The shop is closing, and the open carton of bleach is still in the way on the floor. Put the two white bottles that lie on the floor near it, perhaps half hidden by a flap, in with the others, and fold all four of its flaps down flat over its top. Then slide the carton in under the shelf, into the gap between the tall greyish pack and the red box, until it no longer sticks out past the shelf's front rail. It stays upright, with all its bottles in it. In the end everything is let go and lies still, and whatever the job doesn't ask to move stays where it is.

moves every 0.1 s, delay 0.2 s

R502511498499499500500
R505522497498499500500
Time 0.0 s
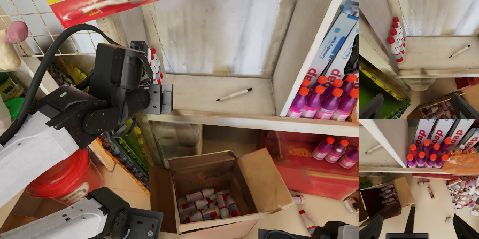C549 R582566325511590543598498479092 L475584353521553582597494479092

R508540494497497499500
R512550491496496499500
R512560488495494499500
R513565488495493499500
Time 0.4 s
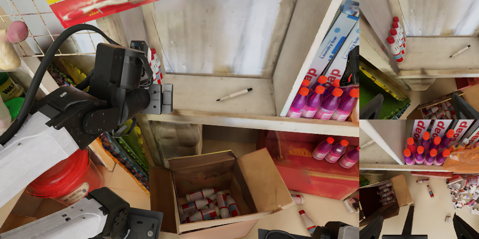C549 R584576325511591540598497480092 L475584353521553582597494479092

R512569488494492499500
R512569487494491499500
R512569487494491500500
R512570487494491500500
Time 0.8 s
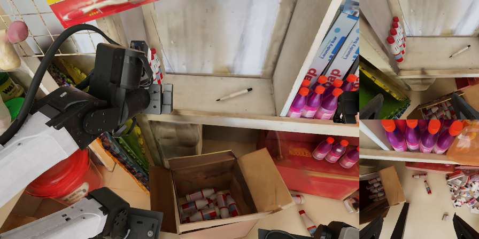C549 R590599321511594533598494483092 L475584353521553582597494479092

R511573487493491501500
R511574486493491501500
R511574486492491502500
R510574485492491502500
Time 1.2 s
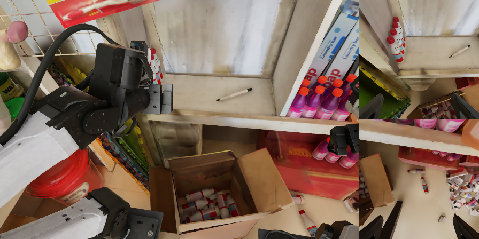C549 R596623318511595528599491489092 L475584353521553582597494479092

R509574485492491502500
R509574483492492502500
R510574482492492502494
R510574481491492502494
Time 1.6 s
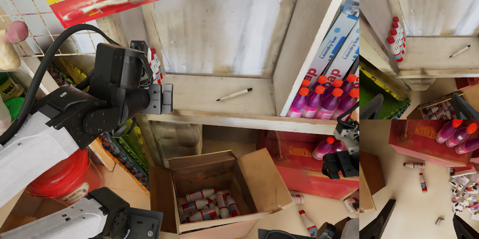C549 R602648314509597522600491496092 L475584353521553582597494479092

R510573481491492502494
R511572482491492501500
R516570486493492500494
R520569489494492499495
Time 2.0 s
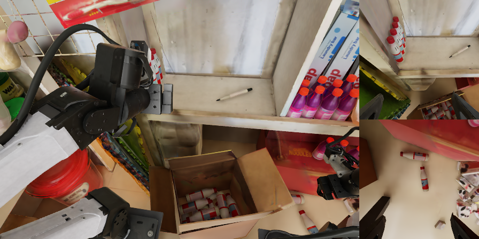C549 R605674309505599514600494503085 L475584353521553582597494479092

R520570489494492499494
R519571488494492500500
R519571488494492500495
R519571488494492499500
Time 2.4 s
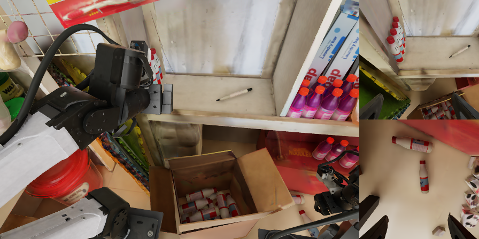C549 R610699305503600506599496510077 L475584353521553582597494479092

R518565490494492499495
R516559490495493499500
R513544492496494499500
R509533491496495500500
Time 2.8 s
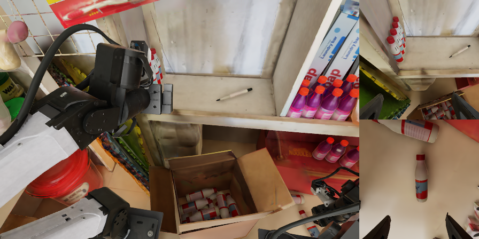C549 R616722302503600500599497516071 L475584353521553582597494479092

R503519493497496501500
R502510495
R500505496
R499504496
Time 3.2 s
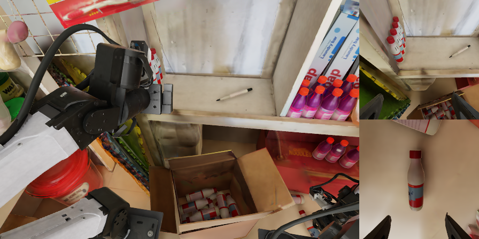C549 R619732301504600498598497520070 L475584353521553582597494479092

R498504496
R497504496
R498503496
R498502498
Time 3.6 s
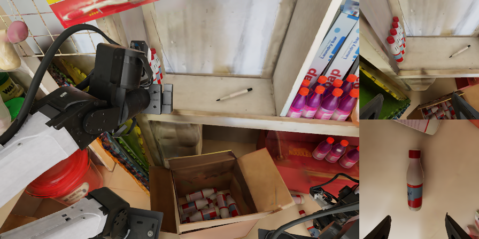C549 R620732300504600497598497521070 L475584353521553582597494479092

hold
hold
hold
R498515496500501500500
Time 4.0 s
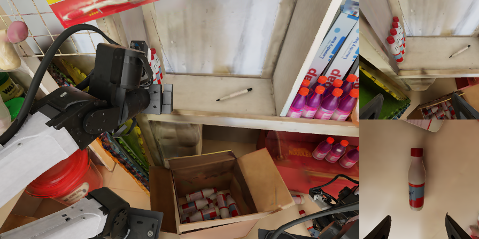C549 R619733300503600497598497521070 L475584353521553582597494479092

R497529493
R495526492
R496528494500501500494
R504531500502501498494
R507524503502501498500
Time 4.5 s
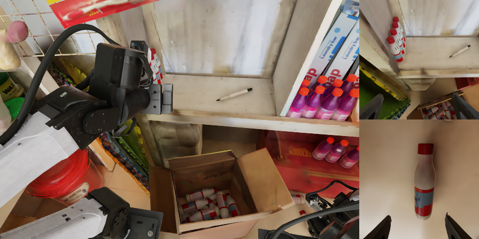C549 R616741297501600495598500521069 L475584353521553582597494479092

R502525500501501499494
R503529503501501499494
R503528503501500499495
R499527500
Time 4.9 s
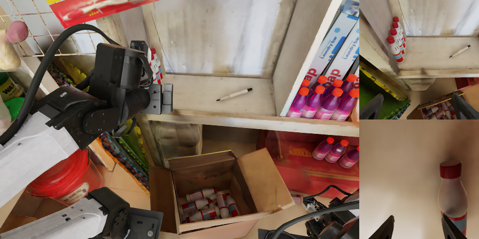C549 R617750297502600496598498520062 L475584353521553582597494479092

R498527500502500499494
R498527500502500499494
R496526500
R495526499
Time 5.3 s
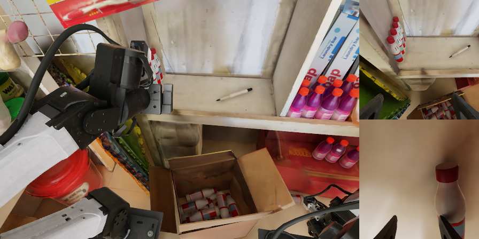C549 R619751297502600495598499520052 L475584353521553582597494479092

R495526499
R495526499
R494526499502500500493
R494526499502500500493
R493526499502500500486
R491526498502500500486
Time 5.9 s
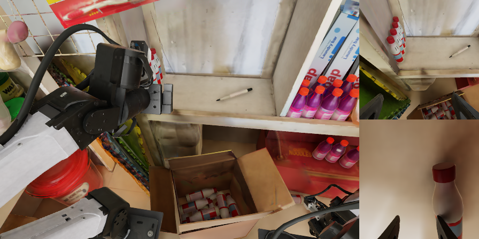C549 R620751298503600495598498520045 L475584353521553582597494479092

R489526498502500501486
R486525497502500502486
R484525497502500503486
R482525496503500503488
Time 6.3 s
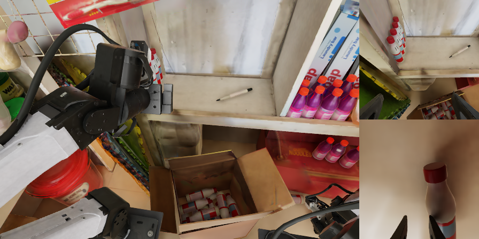C549 R622752298506600495598496520024 L475584353521553582597494479092

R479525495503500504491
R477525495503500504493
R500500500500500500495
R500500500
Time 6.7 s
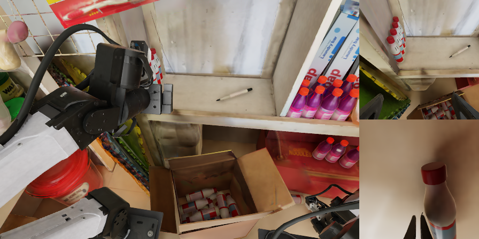C549 R622753297506600494598496520002 L475584353521553582597494479092

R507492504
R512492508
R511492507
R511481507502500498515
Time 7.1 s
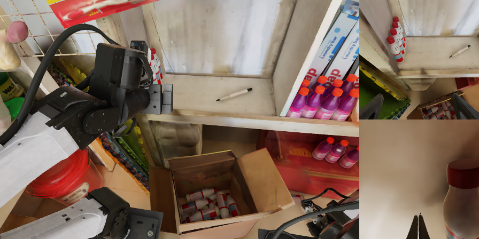C549 R618756295503600493598498520000 L475584353521553582597494479092

R512470507502499498515
R522454509502497497540
R534445512504494496540
R550447514506490495538
R558454513506485495520
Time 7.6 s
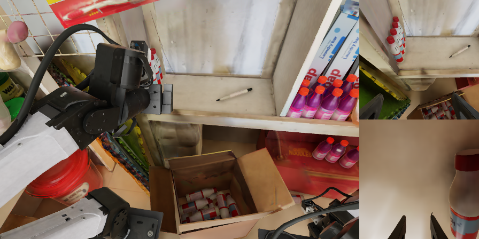C549 R617749293500600491598501521040 L475584353521553582597494479092

R549469510506485497507
R540480510505485498500
R528487512505489498500
R520488513505493497500
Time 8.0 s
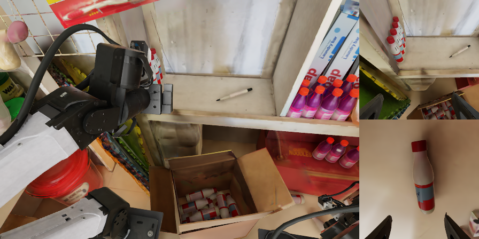C549 R631738294503600494595499531068 L475584353521553582597494479092

R515489512504496497500
R513489511504498498500
R513489511504499498500
R513489511504499498500
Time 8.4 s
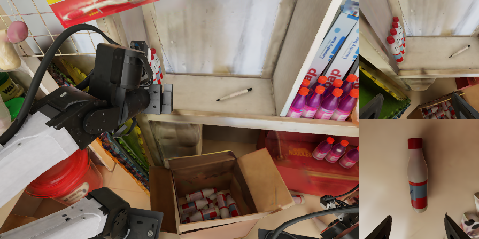C549 R633737294504600495593498537068 L475584353521553582597494479092

R513489510503499498500
R511491508502500498500
R506496504
hold
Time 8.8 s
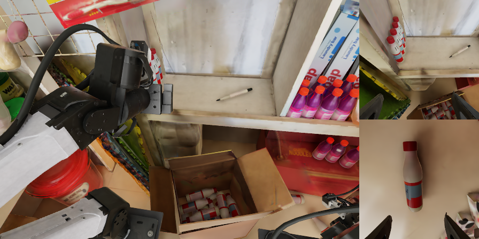C549 R636735296505600498592496539068 L475584353521553582597494479092

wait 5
R498501499
R498501499
R498501499
R498501499
R490513497500498501500
R482526494499496501500
R481525493499496502500
R478535490498496504496
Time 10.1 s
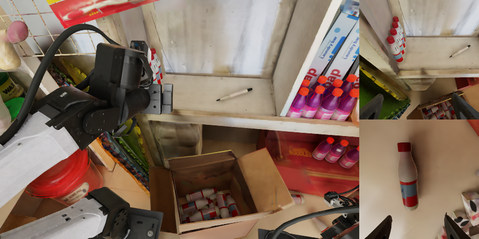C549 R637735297506600499592495539068 L475584353521553582597494479092

R483541493498496503500
R488533495499497502500
R485534494499497502494
R486538495499497502494
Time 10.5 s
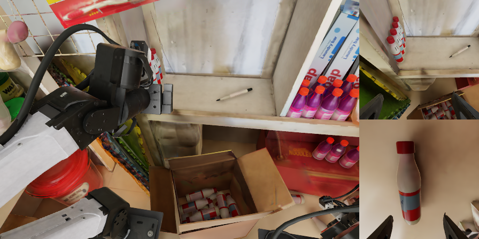C549 R636745296506600499591495540065 L475584353521553582597494479092

R488537496499498502495
R484532494498498503500
R487521495499498502493
R490512497499498502494
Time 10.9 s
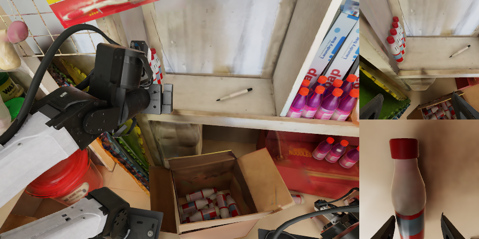C549 R635754296506600499591495541058 L475584353521553582597494479092

R490507497
R490507497
R490508497
R490508497
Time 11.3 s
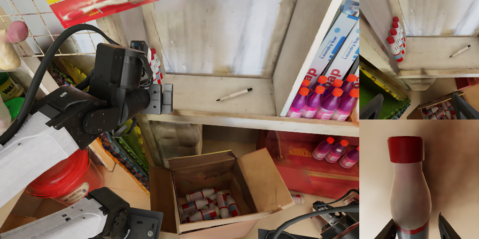C549 R635756296505600498591496541053 L475584353521553582597494479092

R490506497499498501493
R492504497499499501493
R495502498500499501486
R496501498500500501486
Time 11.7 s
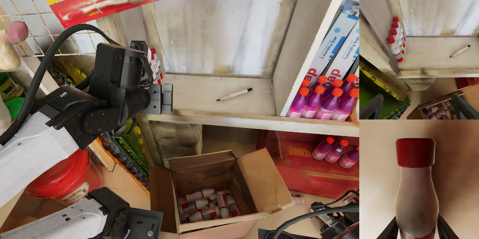C549 R633758296504600498591497542049 L475584353521553582597494479092

R497501498500500500486
R497501498500500500486
R495501497500500501493
R496501497499500501493
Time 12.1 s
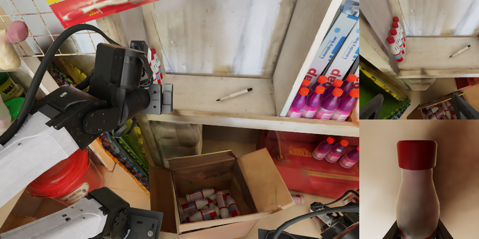C549 R633758296504600498590497543039 L475584353521553582597494479092

R491492499499502501493
R488483501499504501490
R485465506499507501490
R494450514500510498490
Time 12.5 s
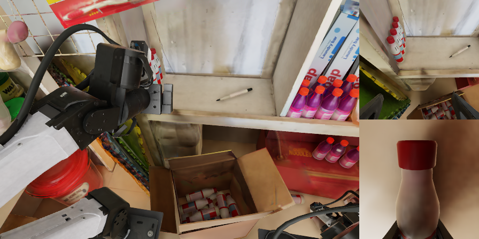C549 R633758296505600498590496543039 L475584353521553582597494479092

R511435526502513493490
R517429531503515491490
R518449525503513493490
R518472516502510494490
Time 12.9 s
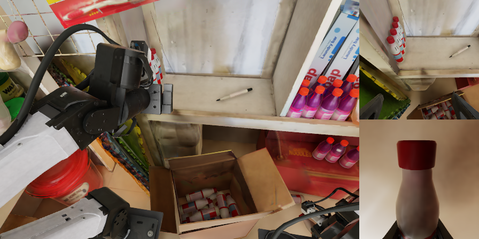C549 R618745294498600494592505538039 L475584353521553582597494479092

R515488508501507496490
R513491506501505497490
R515491507501504496490
R516491507501504496490
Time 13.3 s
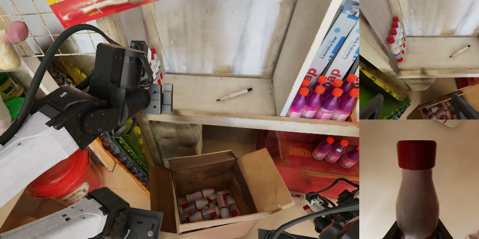C549 R618738297500600495595502532039 L475584353521553582597494479092

R515491507501503496490
R514492507501502497490
R509495505
R504498502
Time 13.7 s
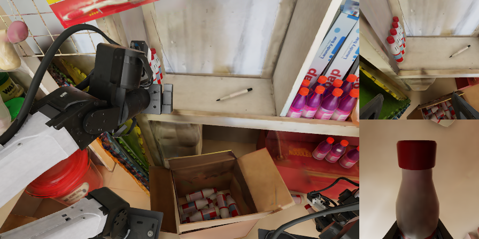C549 R620736298501600495596500529039 L475584353521553582597494479092

hold
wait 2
R495487503500502500490
R490475505500504499490
R483456509500508499490
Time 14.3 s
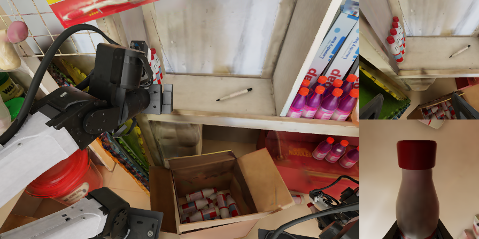C549 R622735299503600496596499528039 L475584353521553582597494479092

R478446513500511499490
R475439515500514499490
R475438515500515499490
R473438512500516500490
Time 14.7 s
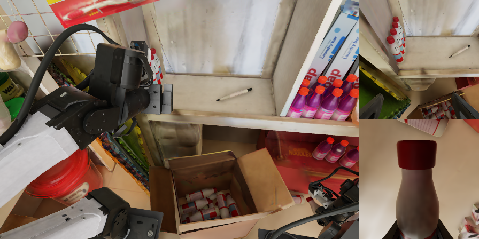C549 R615720301503600495597499522039 L475584353521553582597494479092

R470439510499517501490
R469440509499518500490
R469440511499518500490
R467441511500519499490
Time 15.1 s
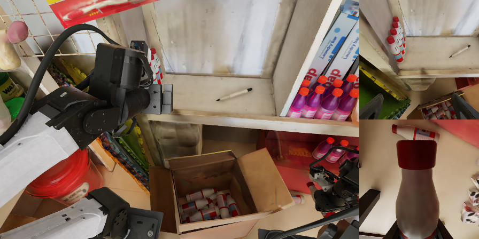C549 R607697306503600494599498510039 L475584353521553582597494479092

R466442512500519499490
R461446512501521499490
R458449512502522499490
R450458511503524499490
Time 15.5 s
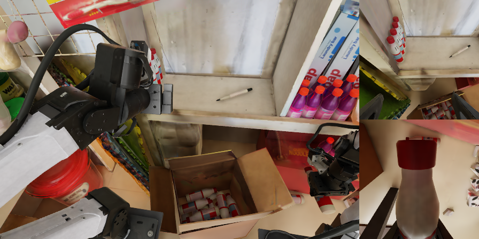C549 R597678310502600494600497497039 L475584353521553582597494479092

R443465511503526499490
R435480509504528499490
R431491506505530500490
R431504501505531500490
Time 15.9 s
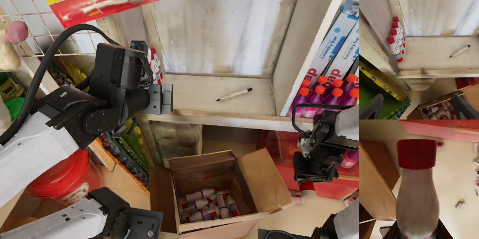C549 R577660317504600498598495479039 L475584353521553582597494479092

R433512501506532500490
R436520500507532499490
R438527496506532499490
R443536489505531499490
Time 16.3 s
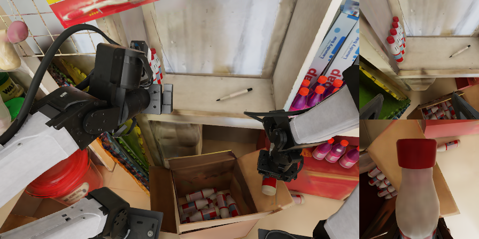C549 R551659321504600507592500460039 L475584353521553582597494479092

R446539489506530499490
R450541493508529500490
R451542499510528500490
R454547504511527502490
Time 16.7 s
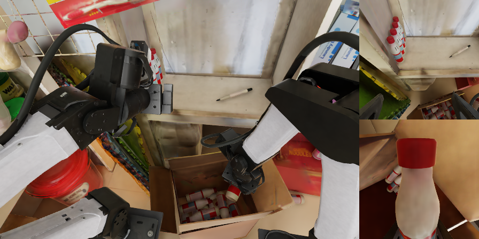C549 R528670319504599514581505442039 L475584353521553582597494479092

R458552506512527504490
R468559508510527506490
R476563510509527507490
R486568514506526510490
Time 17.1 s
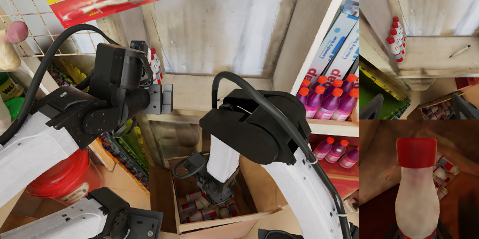C549 R508685320501597524567517427039 L475584353521553582597494479092

R492570516504525511490
R500573516501523512490
R505574516499521512490
R510571512498517510490
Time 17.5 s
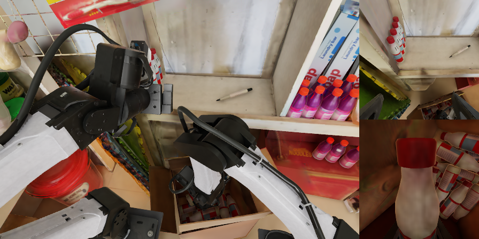C549 R499706326494594533544532416039 L475584353521553582597494479092

R511568507497513508490
R509555500497508505490
R508544497497505503490
R507527495498502501490
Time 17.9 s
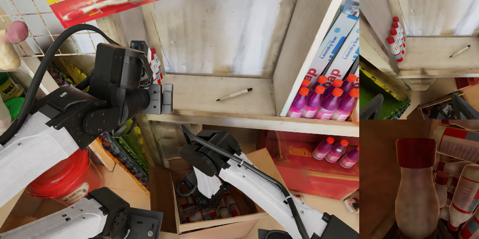C549 R499727333488593534524536410039 L475584353521553582597494479092

R507517495
R509511495499501499519
R510511494499501499519
R510511493498501498512
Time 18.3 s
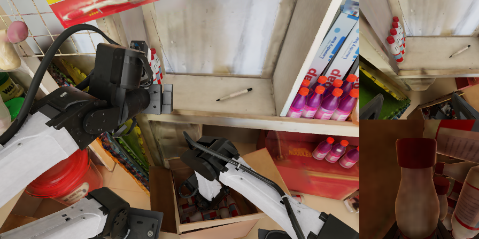C549 R498733333487593534521536409042 L475584353521553582597494479092

R511511493
R511511492
R510509492
R506505495
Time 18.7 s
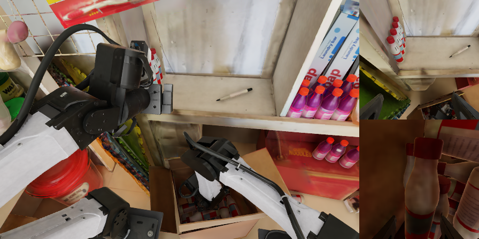C549 R499734334486593534521536409056 L475584353521553582597494479092

R501501499
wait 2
R501488499
R501476498500499499500
R501453495501497497500
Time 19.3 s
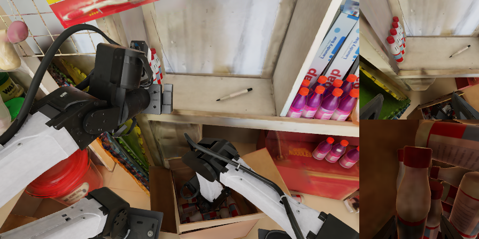C549 R500735332488594533521535409056 L475584353521553582597494479092

R496434498503495496500
R493419500505492493500
R492413500506489491500
R498413496506486489500
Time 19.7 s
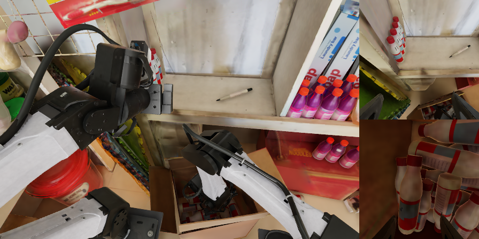C549 R505724327493596529524529407056 L475584353521553582597494479092

R506416494506485487500
R515419493505485485500
R520420495504485485500
R528424502504487487500
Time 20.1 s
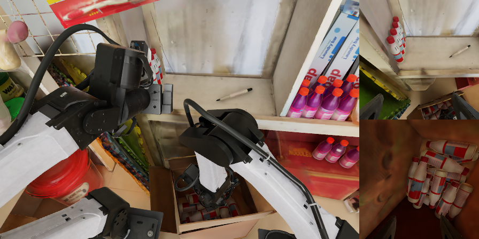C549 R508697322503596528538525411056 L475584353521553582597494479092

R536428506504489489500
R549438513504493491500
R559446518503496492500
R566458523503499494500
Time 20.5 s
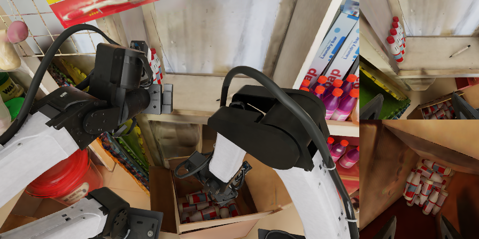C549 R518674320513595528549518415056 L475584353521553582597494479092

R568466524502500496500
R571478523501502498500
R571487522500502501500
R570500518500503503500
